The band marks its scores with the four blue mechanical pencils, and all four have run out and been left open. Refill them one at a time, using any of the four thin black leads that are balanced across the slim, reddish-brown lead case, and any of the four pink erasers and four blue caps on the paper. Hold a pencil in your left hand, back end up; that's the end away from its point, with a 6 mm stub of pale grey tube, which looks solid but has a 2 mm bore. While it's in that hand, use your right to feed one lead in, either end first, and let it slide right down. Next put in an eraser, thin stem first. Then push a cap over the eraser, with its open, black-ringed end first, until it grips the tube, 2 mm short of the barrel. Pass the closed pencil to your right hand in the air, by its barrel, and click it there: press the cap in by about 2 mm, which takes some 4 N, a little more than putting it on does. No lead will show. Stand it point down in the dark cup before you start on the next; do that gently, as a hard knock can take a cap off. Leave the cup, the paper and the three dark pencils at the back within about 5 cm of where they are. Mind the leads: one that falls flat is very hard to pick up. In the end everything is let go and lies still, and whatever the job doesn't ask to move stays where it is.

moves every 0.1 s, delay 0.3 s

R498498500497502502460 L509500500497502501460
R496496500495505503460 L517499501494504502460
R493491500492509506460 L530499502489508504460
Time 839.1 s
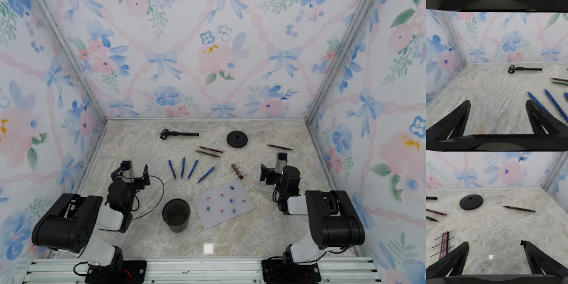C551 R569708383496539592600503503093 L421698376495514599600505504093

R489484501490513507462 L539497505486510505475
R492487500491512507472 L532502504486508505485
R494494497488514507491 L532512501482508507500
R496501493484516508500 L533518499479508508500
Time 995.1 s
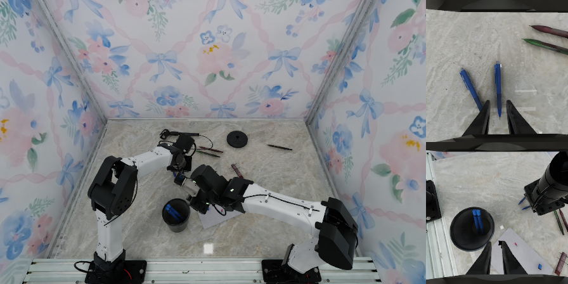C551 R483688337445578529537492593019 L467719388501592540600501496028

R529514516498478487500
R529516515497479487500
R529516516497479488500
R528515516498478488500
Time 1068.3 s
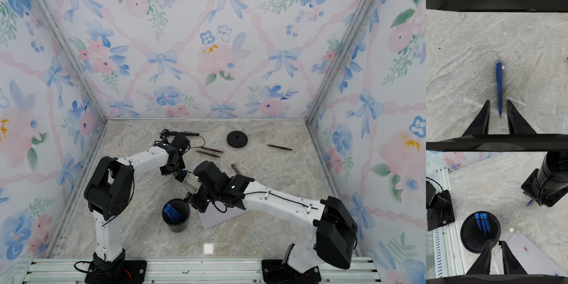C551 R481687335437575518537508593019 L455719386484591537593501537028

R530514516501480486500
R527514513500481487500
R528515516500481487500
R528515516501479487500
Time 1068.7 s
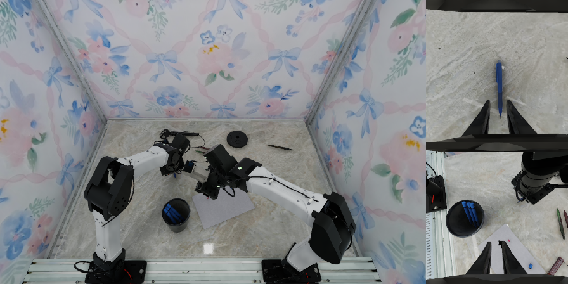C551 R489686345442581513524501597019 L455719386484591537593501537028

R526514515500481489500
R528517516500481488500
R528519516500480487500
R524517514500482488500
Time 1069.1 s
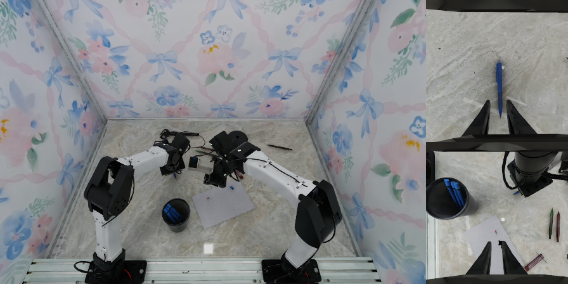C551 R497690355451587508509496600019 L455719386484591537593501537028

R526520516500482487500
R528521518500482486500
R527520517500484487500
R529523518500483485500
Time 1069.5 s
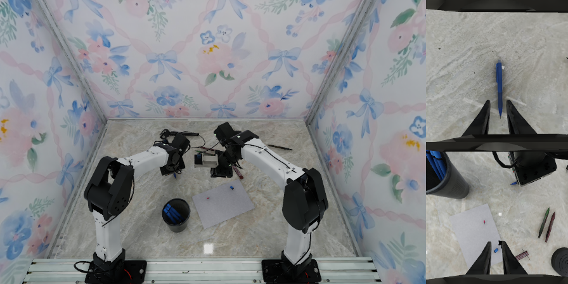C551 R503694364459591502492494599019 L455719386484591537593501537028

R529524517500482484500
R526522516499484486500
R528525516499484485500
R530527516499483484500
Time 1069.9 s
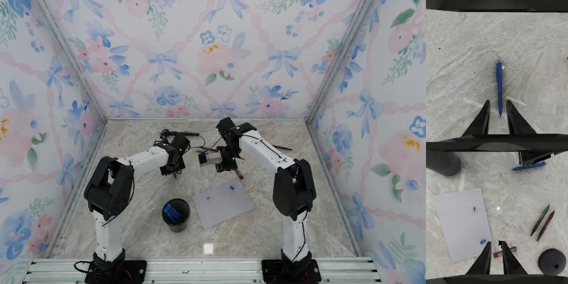C551 R509700373469595501475491597019 L455719386484591537593501537028

R527525514499484485500
R525527512498485485500
R524525509498486486500
R522523507498487487500
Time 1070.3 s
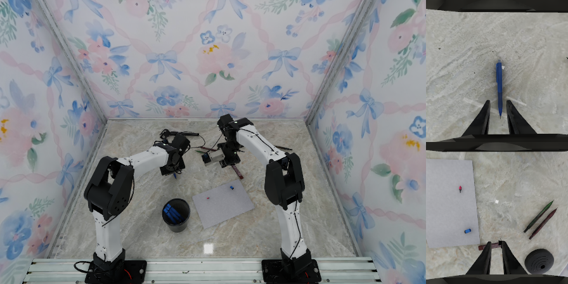C551 R514707383480598501460491591019 L455719386484591537593501537028

R521521504497489488500
R518516500497492490500
R515515498497494492500
R513514495496495492500
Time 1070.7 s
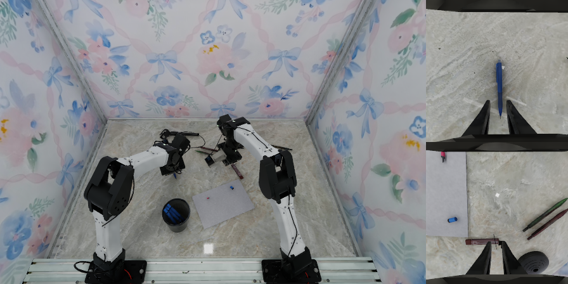C551 R518713389489599501448493585019 L455719386484591537593501537028

R512514495496496493500
R512516496496496493500
R511515495496496493500
R511514496497496494500
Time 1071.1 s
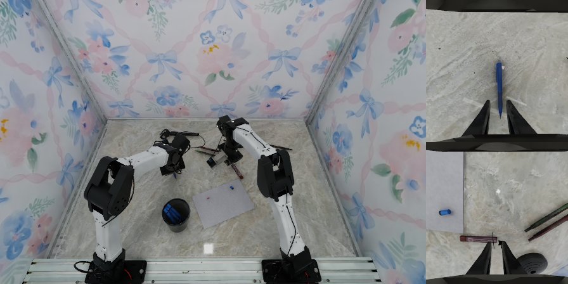C551 R520716390494600502443495582019 L455719386484591537593501537028

R510513496497497494500
R509510495497498495500
R508510493496499495500
R508508492496500496500
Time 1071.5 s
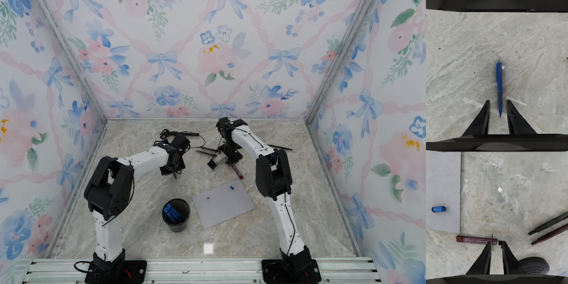C551 R521719391497600502439496579019 L455719386484591537593501537028

R508507492496500496500
R507507492496500496500
R507507491496500496500
R507506491496500497500
